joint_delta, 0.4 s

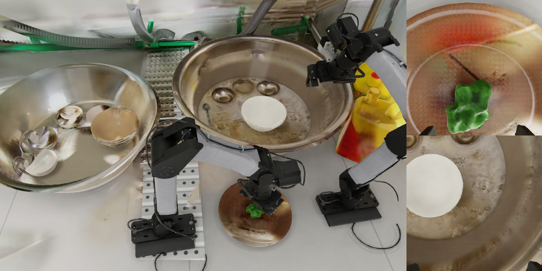R joints 16 78 100 -83 8 14, 280 -252 315, 48 0 -87, 0 -100 -1, 92. L joints -92 93 62 -49 -5 -37, 12 -5 69, 10 -15 -98, -81 -58 1, 70. Camera -436 254 944, 65 -11 -75, -16 -99 0

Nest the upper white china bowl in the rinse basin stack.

L499481518445502500501
